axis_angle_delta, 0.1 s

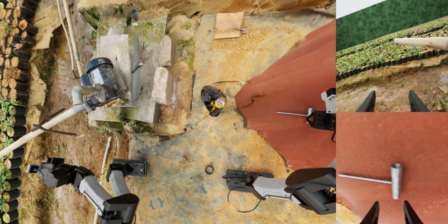R 278 -543 42, 4 21 -98, -12 -97 -21, 36. L 53 622 263, 3 100 0, 95 -2 -30, 49. Camera 303 -201 883, 1 30 -95, 0 -95 -30

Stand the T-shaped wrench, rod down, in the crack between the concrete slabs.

right position: -0.3 -0.1 -1.3; rotation: 0.08 -0.77 0.64 0.6; gripper: 3.6
left position: 0.0 0.0 0.0; rotation: -0.95 0.32 0.08 0.1; gripper: 5.0
